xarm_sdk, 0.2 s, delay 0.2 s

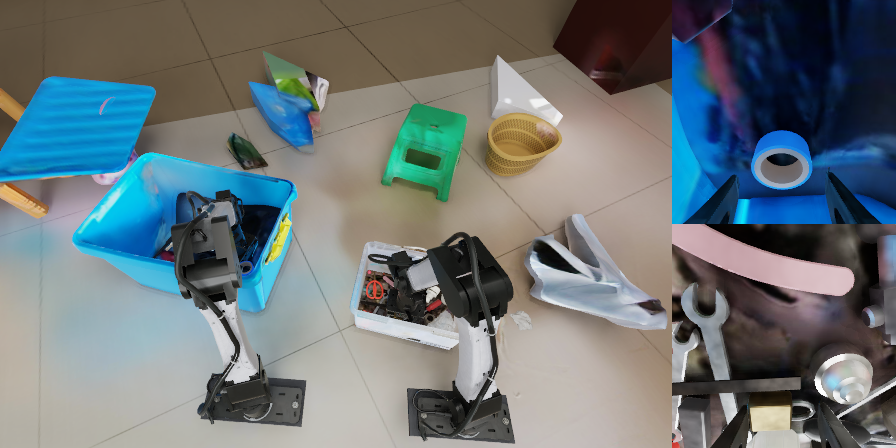R 276 -124 32, 3 -2 -100, -15 -99 2, 45. L 353 341 138, -2 0 -100, 96 -29 -2, 58. Camera -107 45 1030, 57 4 -82, 7 -100 0
right.set_servo_cartesian([275.5, -123.9, 32.1, 179.1, -1.6, -8.4])
right.set_gripper_position(413)
left.set_servo_cartesian([352.9, 341.2, 137.6, -179.1, 0.4, 73.2])
left.set_gripper_position(535)

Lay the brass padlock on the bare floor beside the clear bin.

right.set_servo_cartesian([283.5, -119.1, 82.4, 180.8, -4.1, -8.9])
right.set_gripper_position(318)
left.set_servo_cartesian([358.4, 343.4, 191.7, -181.6, -1.2, 73.2])
left.set_gripper_position(537)
